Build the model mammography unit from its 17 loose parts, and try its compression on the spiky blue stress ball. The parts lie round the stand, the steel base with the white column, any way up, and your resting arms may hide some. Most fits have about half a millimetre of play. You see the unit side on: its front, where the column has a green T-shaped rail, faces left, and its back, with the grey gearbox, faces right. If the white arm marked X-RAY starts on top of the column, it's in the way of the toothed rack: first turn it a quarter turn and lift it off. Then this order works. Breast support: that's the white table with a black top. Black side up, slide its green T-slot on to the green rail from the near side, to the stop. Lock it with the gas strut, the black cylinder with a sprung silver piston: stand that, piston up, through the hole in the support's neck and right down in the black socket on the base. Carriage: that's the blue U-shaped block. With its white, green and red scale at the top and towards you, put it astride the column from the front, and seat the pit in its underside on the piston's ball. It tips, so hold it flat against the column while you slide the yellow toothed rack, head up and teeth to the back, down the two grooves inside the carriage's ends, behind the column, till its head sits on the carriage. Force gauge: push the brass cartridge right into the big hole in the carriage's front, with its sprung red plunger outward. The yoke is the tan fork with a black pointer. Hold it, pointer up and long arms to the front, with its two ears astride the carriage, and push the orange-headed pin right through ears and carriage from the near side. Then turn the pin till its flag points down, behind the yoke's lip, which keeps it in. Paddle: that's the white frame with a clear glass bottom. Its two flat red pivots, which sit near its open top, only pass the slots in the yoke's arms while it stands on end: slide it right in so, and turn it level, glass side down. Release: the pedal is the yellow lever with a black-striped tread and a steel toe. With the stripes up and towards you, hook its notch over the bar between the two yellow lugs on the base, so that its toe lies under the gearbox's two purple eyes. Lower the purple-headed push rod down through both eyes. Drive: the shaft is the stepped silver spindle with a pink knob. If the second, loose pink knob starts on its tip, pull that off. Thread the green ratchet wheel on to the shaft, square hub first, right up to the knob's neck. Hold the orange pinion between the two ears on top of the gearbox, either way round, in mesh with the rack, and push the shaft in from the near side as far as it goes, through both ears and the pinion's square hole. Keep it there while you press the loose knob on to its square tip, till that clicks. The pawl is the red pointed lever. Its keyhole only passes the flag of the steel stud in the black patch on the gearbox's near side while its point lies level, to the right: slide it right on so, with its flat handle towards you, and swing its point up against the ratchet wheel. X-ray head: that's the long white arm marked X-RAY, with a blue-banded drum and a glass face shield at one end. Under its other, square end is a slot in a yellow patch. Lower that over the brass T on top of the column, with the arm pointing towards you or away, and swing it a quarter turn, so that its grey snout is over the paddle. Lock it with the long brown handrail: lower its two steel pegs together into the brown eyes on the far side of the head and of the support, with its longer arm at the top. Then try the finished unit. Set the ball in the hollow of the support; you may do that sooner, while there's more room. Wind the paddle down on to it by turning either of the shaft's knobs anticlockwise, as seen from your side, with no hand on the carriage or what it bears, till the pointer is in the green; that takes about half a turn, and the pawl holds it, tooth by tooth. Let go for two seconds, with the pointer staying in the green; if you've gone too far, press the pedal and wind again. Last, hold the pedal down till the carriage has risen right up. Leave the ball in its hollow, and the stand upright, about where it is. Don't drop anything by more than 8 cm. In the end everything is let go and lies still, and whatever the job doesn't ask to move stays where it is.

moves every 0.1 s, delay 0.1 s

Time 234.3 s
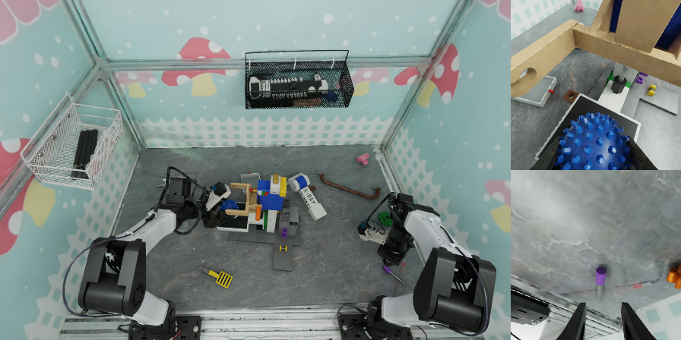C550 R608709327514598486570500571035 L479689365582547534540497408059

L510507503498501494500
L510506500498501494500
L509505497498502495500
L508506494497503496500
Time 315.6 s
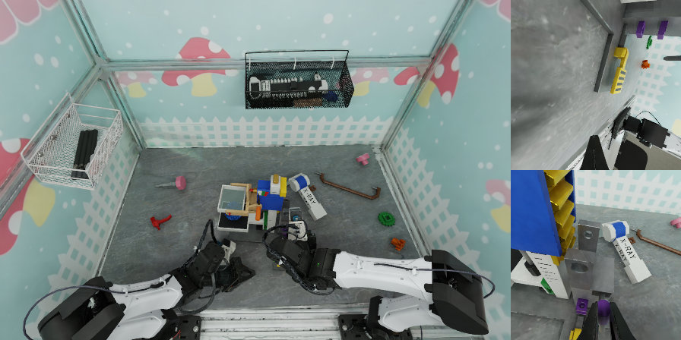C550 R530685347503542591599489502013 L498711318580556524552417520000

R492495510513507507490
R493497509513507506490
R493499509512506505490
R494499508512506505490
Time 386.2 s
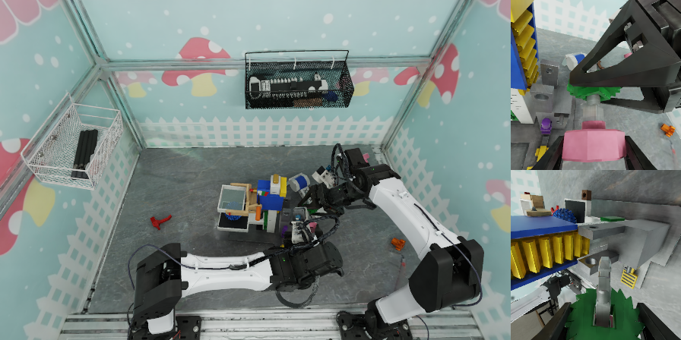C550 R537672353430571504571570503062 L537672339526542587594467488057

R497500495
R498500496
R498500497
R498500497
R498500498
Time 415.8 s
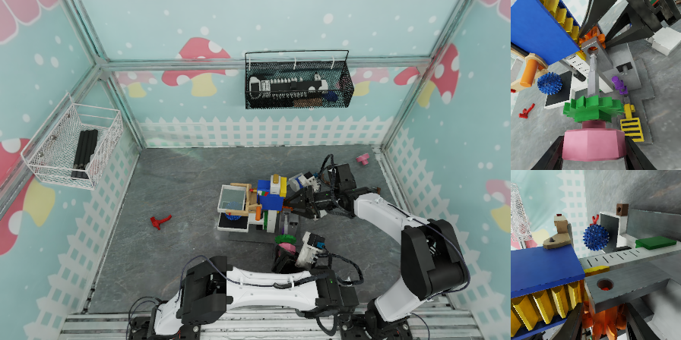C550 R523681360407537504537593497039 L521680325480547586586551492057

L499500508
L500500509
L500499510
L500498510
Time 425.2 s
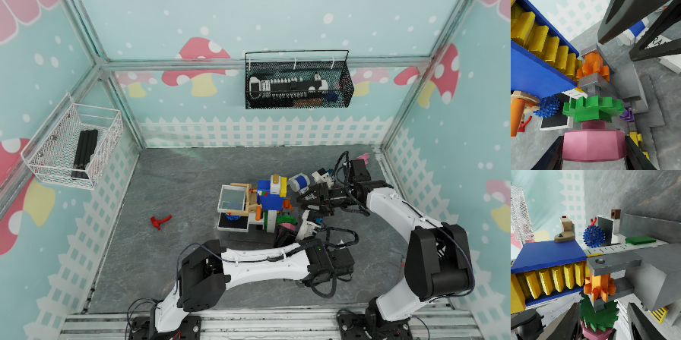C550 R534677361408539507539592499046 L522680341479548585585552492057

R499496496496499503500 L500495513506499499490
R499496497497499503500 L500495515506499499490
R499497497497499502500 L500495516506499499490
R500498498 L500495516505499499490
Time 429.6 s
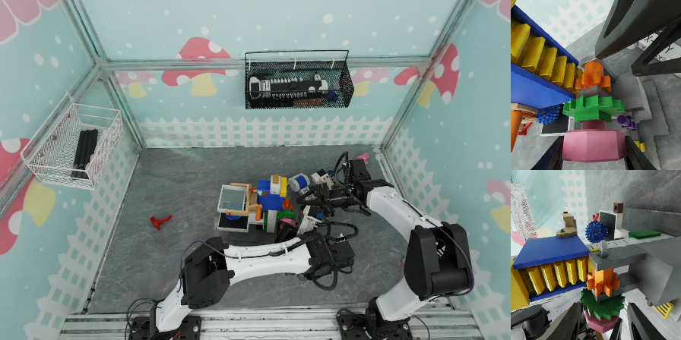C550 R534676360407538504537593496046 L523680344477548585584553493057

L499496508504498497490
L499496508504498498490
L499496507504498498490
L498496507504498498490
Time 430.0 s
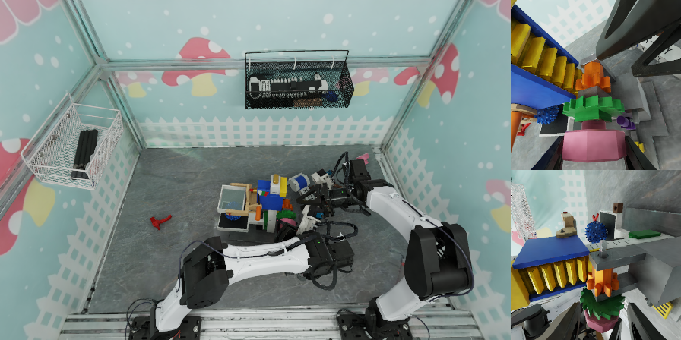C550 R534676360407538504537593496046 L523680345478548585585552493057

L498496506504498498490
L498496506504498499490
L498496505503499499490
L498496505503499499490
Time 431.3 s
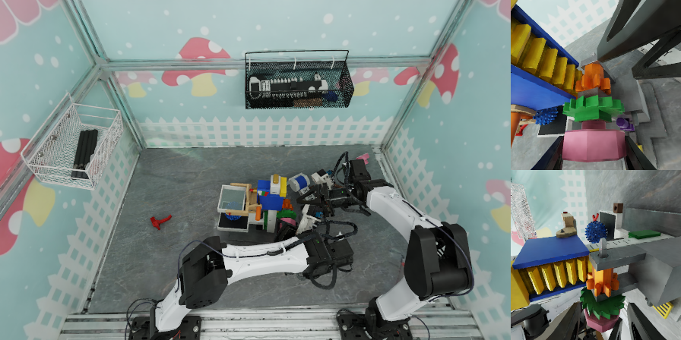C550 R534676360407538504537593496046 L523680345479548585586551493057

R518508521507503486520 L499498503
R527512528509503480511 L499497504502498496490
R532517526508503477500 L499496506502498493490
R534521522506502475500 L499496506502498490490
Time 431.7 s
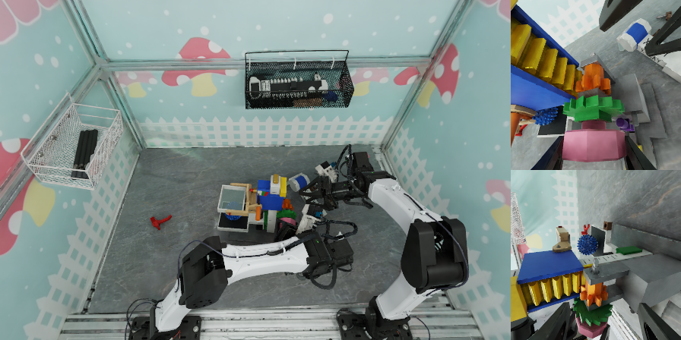C550 R539677368413547511548588504065 L523680345479548585586550493057

R535523520506502474500 L499496506502498488490
R535523520506502474500 L500496505502498494490
R536522521506502474500 L501496504502498501490
R536522523506502474500 L500496504502498507490
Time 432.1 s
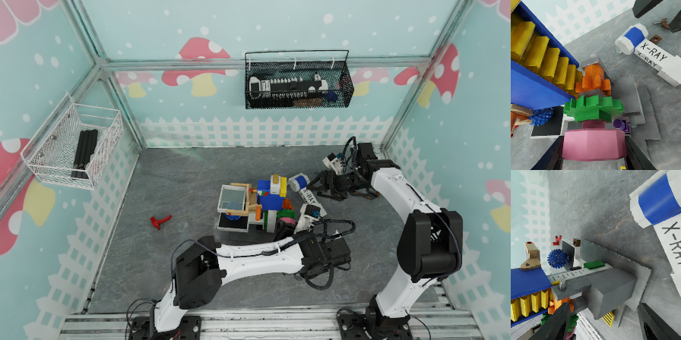C550 R549681377427565519568573511066 L523680345482548586589545493057

R537521525507503474500 L501496504503498512490
R537520526508504475500 L500496504504499514490
R537518528508504475500 L500497504505499514490
R528513521506503482500 L500497503505499510490
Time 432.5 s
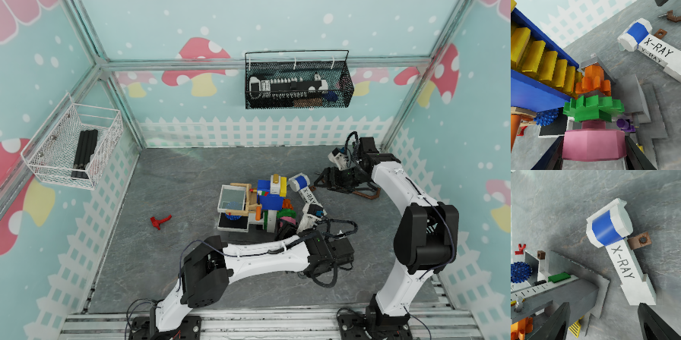C550 R559687386445579527583554514066 L523679346477548585585552493057

R528511524508503481500 L500497505504499503490
R531511526509503480500 L499497506504499496490
R525508522507503484500 L499497506504499496490
R528508525508503482500 L499497506503499495490
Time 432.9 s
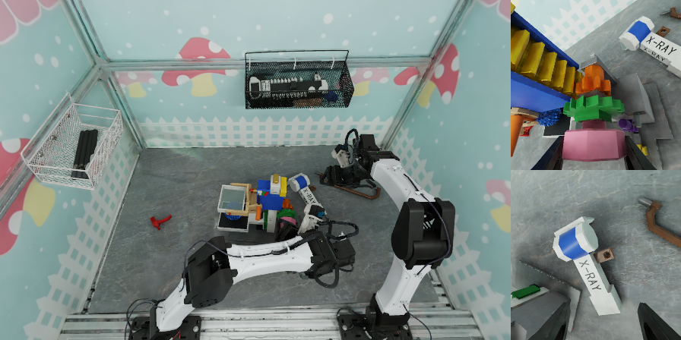C550 R566690393460585534592536516066 L523680346476546585584554494057

R532509526508503480500 L500496506502499494490
R537510531510503477500 L499496506502498495490
R540511533510504475500 L499496506502498496490
R542511533511504474500 L499496506502498496490
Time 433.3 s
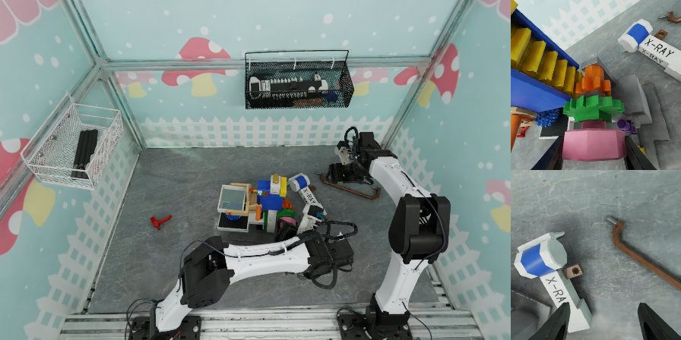C550 R575693400477588541597517517066 L523680346478546586585553494057

R542509535511504474500 L499496506502498496490
R542507536512504474500 L499496506502498497490
R543506538513505474500 L499496506501498497490
R542505538514505475500 L499496506501498497490
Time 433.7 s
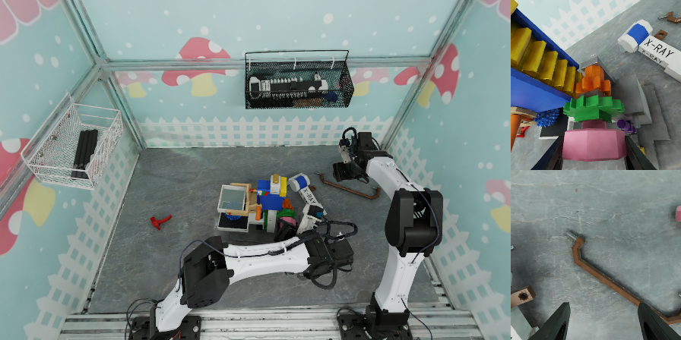C550 R585698409499587549598492516066 L523680346478546586585552494057

R542504539515505475500 L499496506501498497490
R532500529512504481500 L499496506501498497490
R531500529511504481500 L499496506501498497490
R533501530512504480500 L499496506501498497490
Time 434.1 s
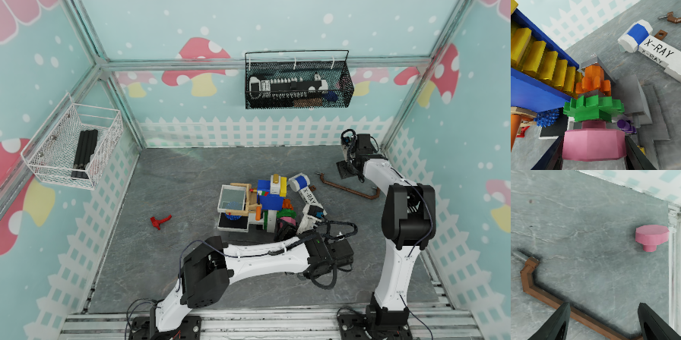C550 R595701419518580558595470512066 L523680346478546586585552494057

R527501525510504484500 L499496506501498497490
R530502525510504484500 L499496506501498497490
R529499525510504484500 L499496506501498497490
R529498525510504484500 L499496506501498497490
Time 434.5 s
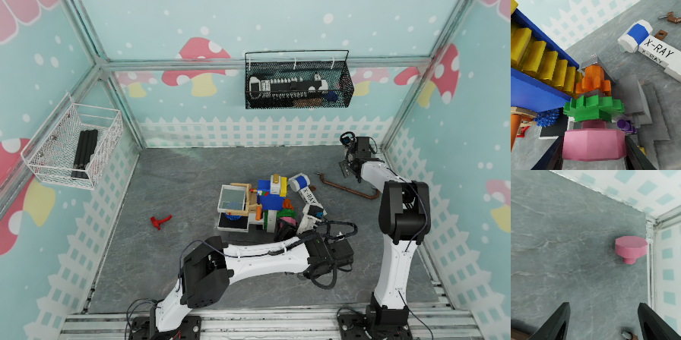C550 R603704426530572563589455509066 L523680346478546586585552494057

R525499523509504487500 L499496506501498497490
R521499520507504490500 L499496506501498497490
R517497518507503493500 L499496506501498497490
R514497516506503495500 L499496506501498497490
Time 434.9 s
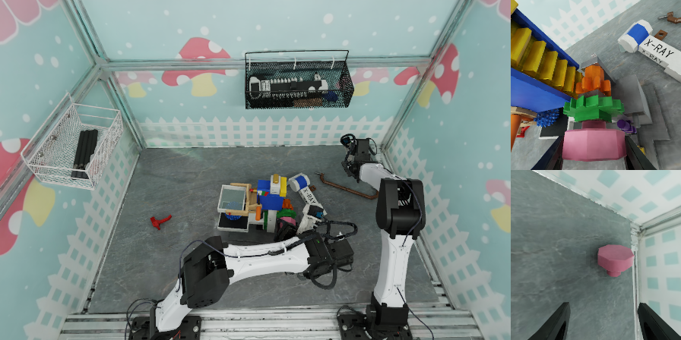C550 R609707432539565566583444506066 L523680346478546586585552494057

R512498512505503496500 L499496506501498497490
R511500510504503497500 L499496506501498497490
R510500509504503497500 L499496506501498497490
R510501509504503497500 L499496506501498497490
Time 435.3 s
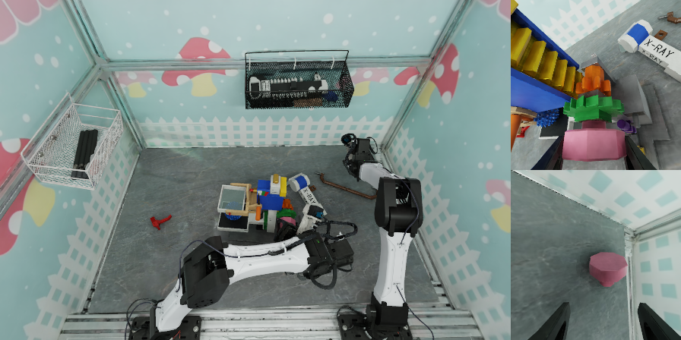C550 R611707435541562567581441505066 L523680346478546586585552494057

R510501509504503497500 L499496506501498497490
R508500506503503498500 L499496506501498497490
R506499504503503499500 L499496506501498497490
R505497503503503499500 L499496506501498497490
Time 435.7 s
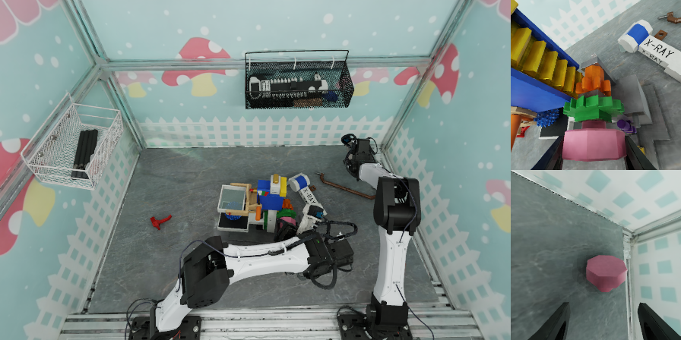C550 R613708437542560567580440504066 L523680346478546586585552494057

R504497503503502499500 L499496506501498497490
R504497503503502499500 L499496506501498497490
R504498502503503500500 L499496506501498497490
R504499502502502500500 L499496506501498497490
R503500501 L499496506501498497490
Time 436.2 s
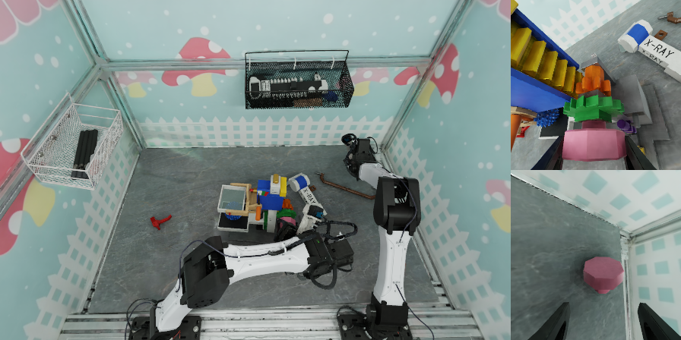C550 R613708437543559568579439503066 L523680346478546586585552494057

R502500501 L499496506501498497490
L499496506501498497490
L499496506501498497490
L499496506501498497490
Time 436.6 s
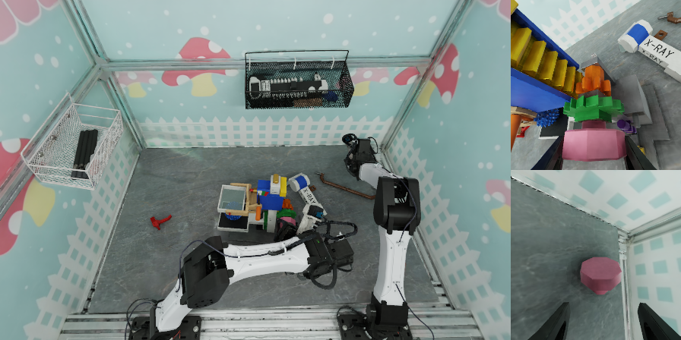C550 R614708437544558568579439501066 L523680346478546586585552494057

L499496506501498497490
L499496506501498497490
R503506508 L499496506501498497490
R507510515499499501500 L499496506501498497490
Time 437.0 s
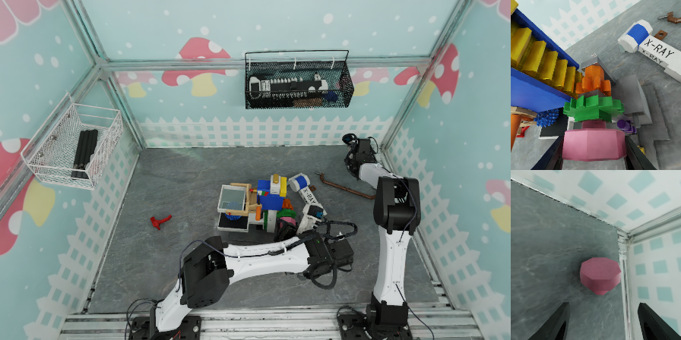C550 R614708438544558568579439501066 L523680346478546586585552494057

R509514518 L499496506501498497490
R506514510497499502500 L499496506501498497490
R504514506496498502500 L499496506501498497490
R501512505496497502500 L499496506501498497490
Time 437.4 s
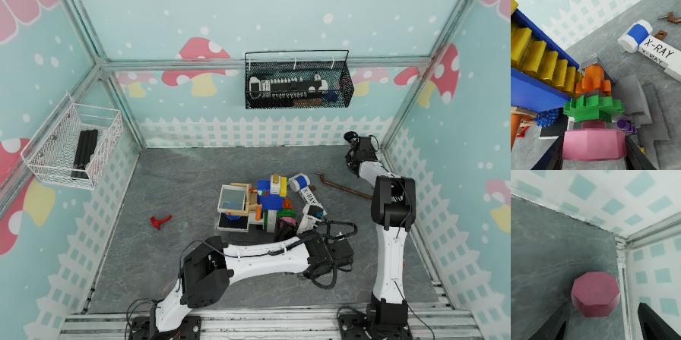C550 R618710444545557569579439498066 L523680346478546586585552494057

R500511506497497501500 L499496506501498497490
R501512504496498501500 L499496506501498497490
R500512502496498501500 L499496506501498497490
R501512502496498501500 L499496506501498497490
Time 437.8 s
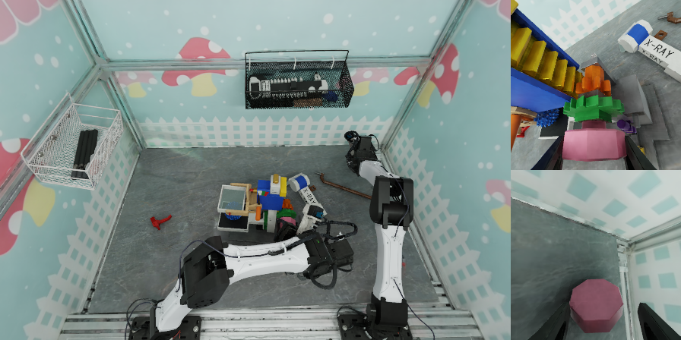C550 R619712446545557569580440498066 L523680346478546586585552494057

R501511502496498501500 L499496506501498497490
R501511502496498501500 L499496506501498497490
R500510500496497501500 L499496506501498497490
R498509498496497501500 L499496506501498497490
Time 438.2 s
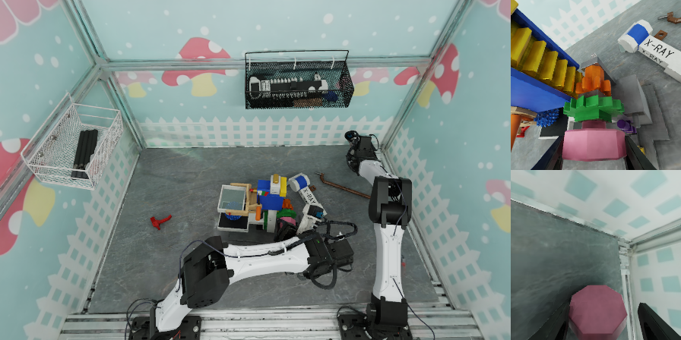C550 R620713448545557569580440498066 L523680346478546586585552494057

R498507497497497500500 L499496506501498497490
R497507497497497500500 L499496506501498497490
R497507497497497500500 L499496506501498497490
R497507497497497500500 L499496506501498497490
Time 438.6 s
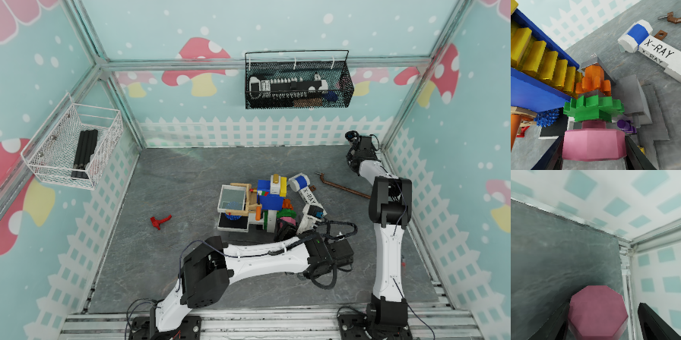C550 R620714448544558569580440499066 L523680346478546586585552494057

R498507497497498500500 L499496506501498497490
R498506497497499500500 L499496506501498497490
R499506497 L499496506501498497490
R500505497 L499496506501498497490
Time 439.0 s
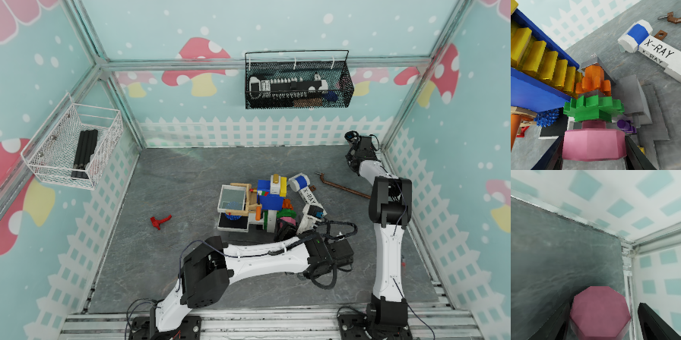C550 R620714448543558569580440501066 L523680346478546586585552494057

R500504497 L499496506501498497490
R500503498 L499496506501498497490
R500502499 L499496506501498497490
L499496506501498497490
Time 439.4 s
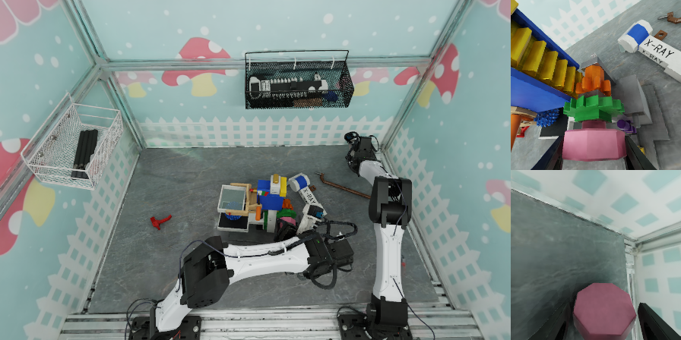C550 R619715447543560568580440502066 L523680346478546586585552494057

L499496506501498497490
L499496506501498497490
R500499500500500500460 L499496506501498497490
R500499501500500500460 L499496506501498497490
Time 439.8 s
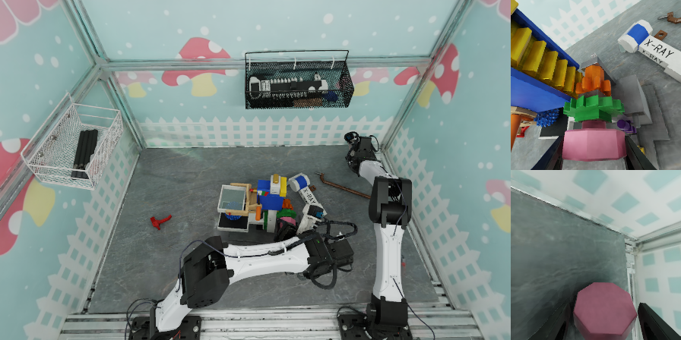C550 R619715447543560568580440502059 L523680346478546586585552494057

R500500500500500500460 L499496506501498497490
R499500501500500500460 L499496506501498497490
R499500501500500500460 L499496506501498497490
R499492500 L499496506501498497490
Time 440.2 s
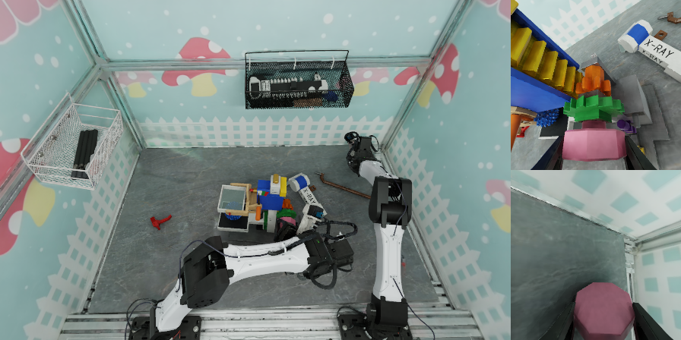C550 R620715447543560568580440502053 L523680346478546586585552494057

R499485500 L499496506501498497490
R499478500 L499496506501498497490
R499471500 L499496506501498497490
R499471501 L499496506501498497490
R500471502 L499496506501498497490
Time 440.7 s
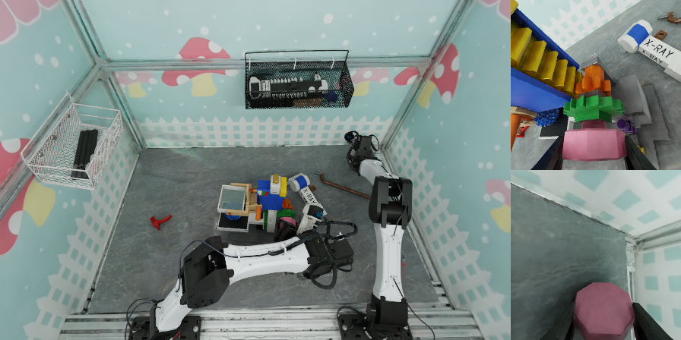C550 R620715447543562566580441504053 L523680346478546586585552494057

R500471503504500500490 L499496506501498497490
R500471504505500500490 L499496506501498497490
R500471504505500500490 L499496506501498497490
R500471504505500500490 L499496506501498497490
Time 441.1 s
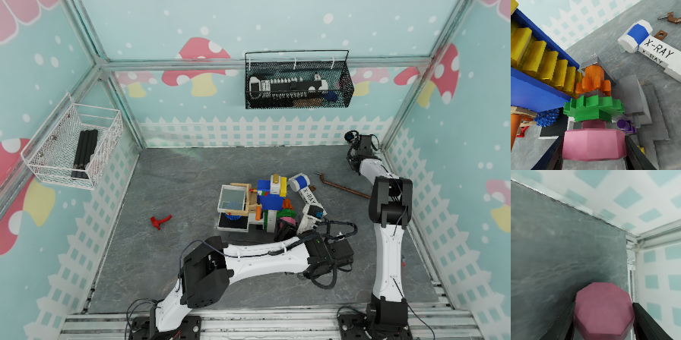C550 R619715446543563565580441505053 L523680346478546586585552494057

R500472504505500500490 L499496506501498497490
R500473505506500500490 L499496506501498497490
R501475506506500499490 L499496506501498497490
R501482505505500499490 L499496506501498497490
